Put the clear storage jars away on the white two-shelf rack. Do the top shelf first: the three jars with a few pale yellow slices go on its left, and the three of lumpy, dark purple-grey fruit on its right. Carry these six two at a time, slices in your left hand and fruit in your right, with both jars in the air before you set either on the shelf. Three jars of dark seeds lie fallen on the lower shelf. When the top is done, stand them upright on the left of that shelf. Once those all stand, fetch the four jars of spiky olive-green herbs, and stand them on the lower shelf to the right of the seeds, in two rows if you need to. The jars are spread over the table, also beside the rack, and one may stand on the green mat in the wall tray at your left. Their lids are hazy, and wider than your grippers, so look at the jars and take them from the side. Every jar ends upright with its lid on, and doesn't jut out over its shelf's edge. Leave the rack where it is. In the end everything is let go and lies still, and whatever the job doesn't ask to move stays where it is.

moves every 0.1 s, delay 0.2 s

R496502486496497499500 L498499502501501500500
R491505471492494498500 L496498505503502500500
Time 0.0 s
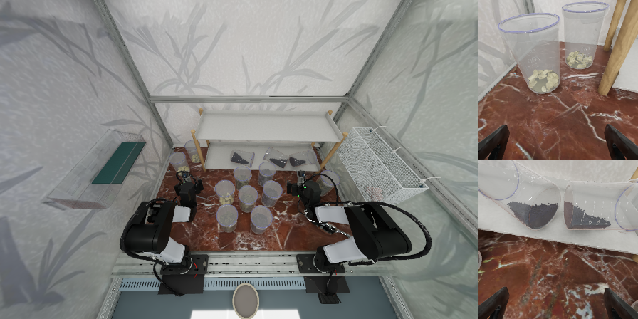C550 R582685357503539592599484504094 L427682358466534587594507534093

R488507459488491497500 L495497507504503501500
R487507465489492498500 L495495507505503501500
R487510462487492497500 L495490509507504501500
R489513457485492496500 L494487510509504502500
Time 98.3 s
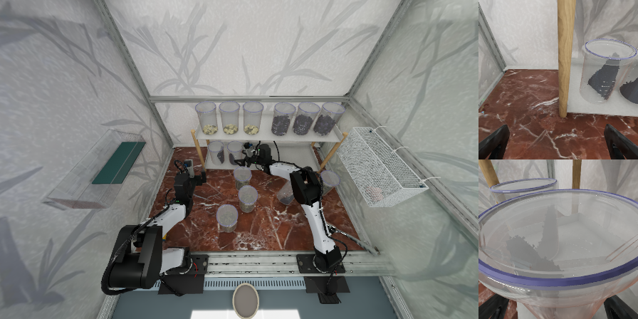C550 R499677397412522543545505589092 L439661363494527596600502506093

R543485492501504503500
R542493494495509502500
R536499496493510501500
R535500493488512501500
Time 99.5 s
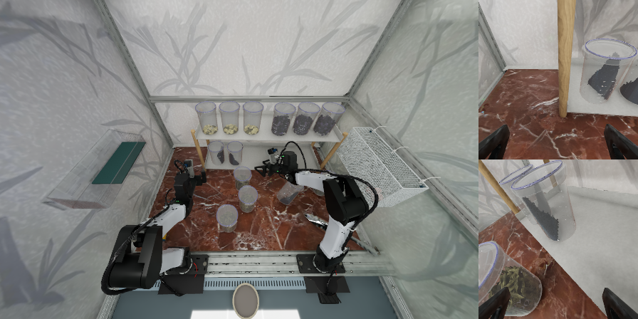C550 R531673375424539551564533570092 L439661363494527596600502506093

R543508473472519498500
R542507473473520499500
R541506474473520499500
R541503475474520499500
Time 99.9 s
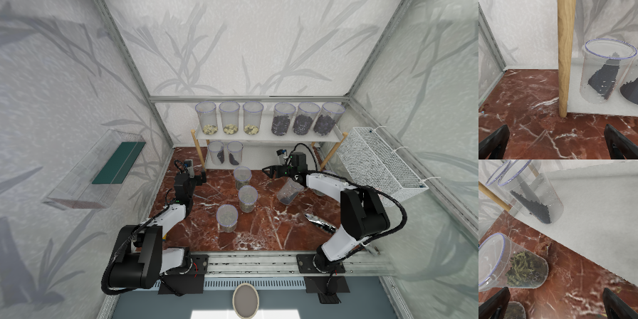C550 R541670367432551552573546550092 L439661363494527596600502506093

R540500477475520499500
R540501476474520499500
R539501475475520499500
R538501475475520499500
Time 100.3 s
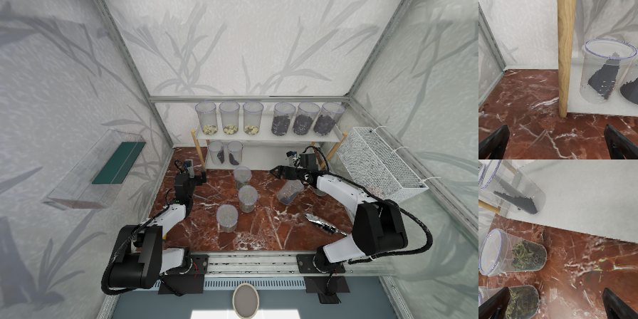C550 R551667358441562551580554526092 L439661363494527596600502506093

R537501475476520498500
R536502476476520498500
R536503476476520498500
R536509476474520498500
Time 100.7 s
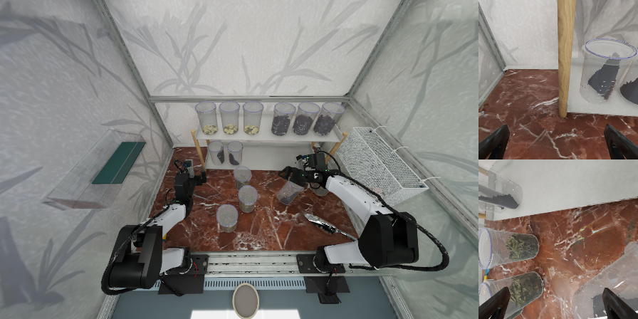C550 R561666350449573545582557500092 L439661363494527596600502506093

R536513476473520498500
R534514477473520498500
R532514478473520498500
R529515482474520498500
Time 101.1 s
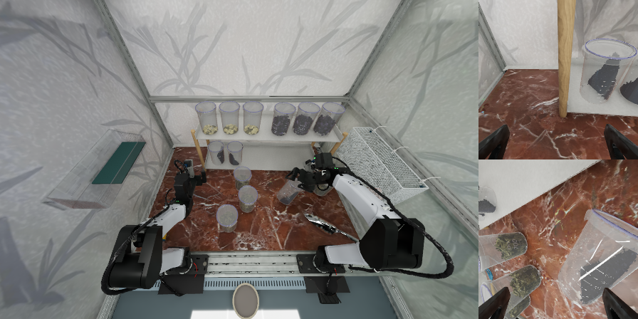C550 R570667344457583537580553473092 L439661363494527596600502506093

R527517484474520498500
R522518492478519498500
R516518500482516497500
R512514503487512497500
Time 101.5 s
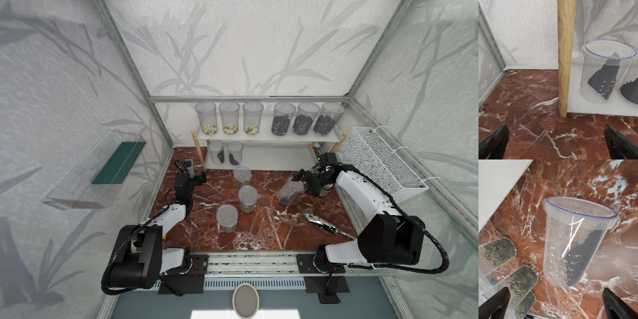C550 R577669339463589526574545449092 L439661363494527596600502506093

R508513505491509497500
R506511505493506497500
R504512506494504497500
R502513507495502497500
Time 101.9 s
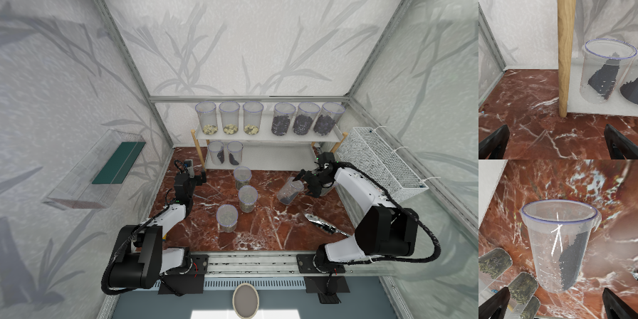C550 R579672340467592520569538438092 L439661363494527596600502506093

R501512508496502497500
R501510508497502497500
R503508507497502497500
R504507505497502497500
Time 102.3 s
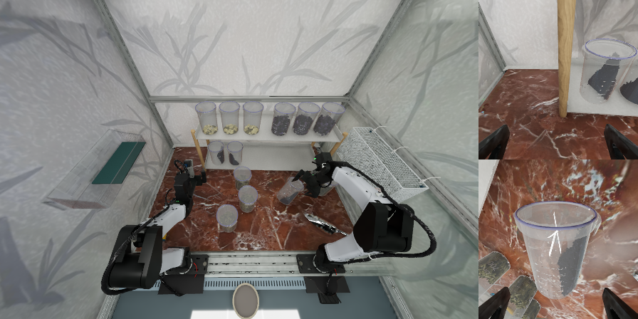C550 R578675341468593519569536437092 L439661363494527596600502506093

R504506504497502498500
R504506504497501498500
R504506504497501498500
R503505502497501498500
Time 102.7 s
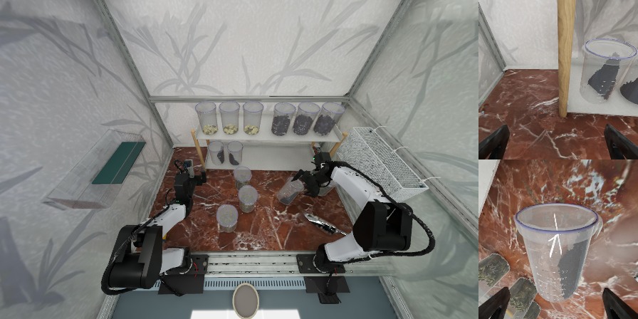C550 R578675341469593519569535436092 L439661363494527596600502506093

R502503500
hold
hold
hold
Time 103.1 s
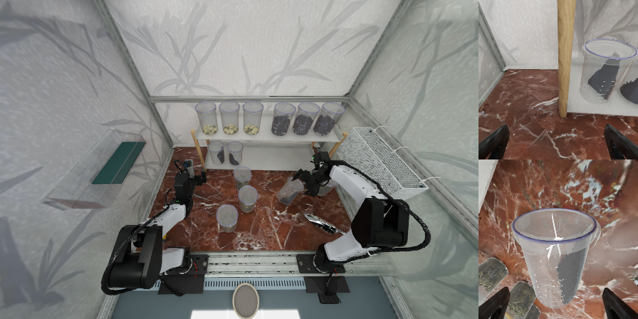C550 R579676343471594518569533435092 L439661363494527596600502506093

hold
hold
hold
hold
hold
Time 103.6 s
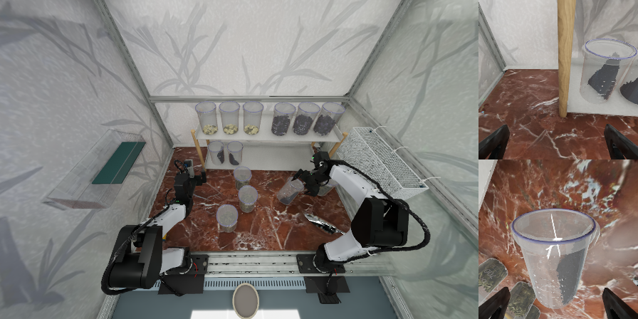C550 R579677343471594517569533435092 L439661363494527596600502506093

R494510503498500498500
R487519507496500496500
R485528508494501495500
R489528509495502494500
R495521510497503494500
R498516509499503495500
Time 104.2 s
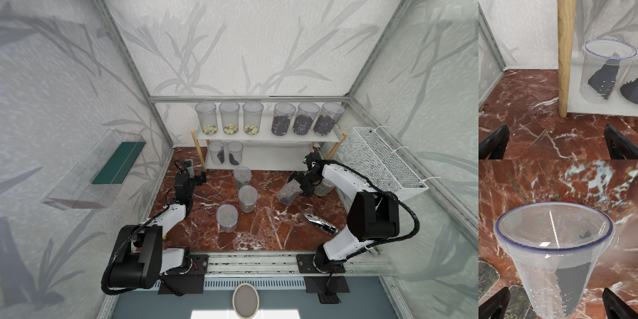C550 R574683343474596510571526434092 L439661363494527596600502506093

R499513508500502495500
R500512506500502496500
R500512505499502496500
R501509504499501497500
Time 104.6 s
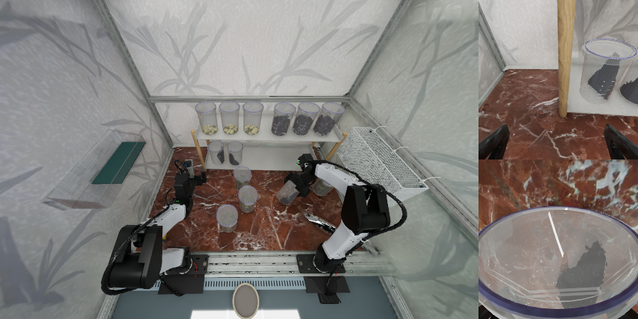C550 R572689345479597507571520433092 L439661363494527596600502506093

R501508503
R501507503500501498500
R500508503500501498500
R499509502499501497500
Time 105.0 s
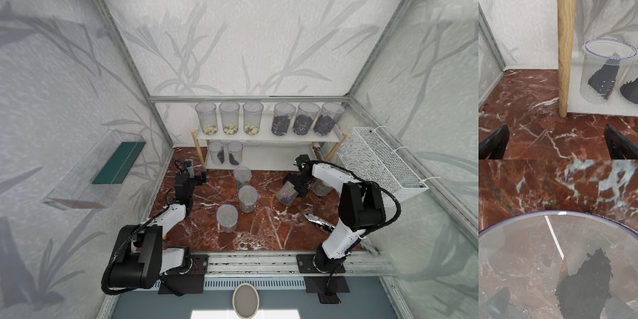C550 R572691345481598505571518432092 L439661363494527596600502506093

R500507502
R501504502
R502501502
R502501502
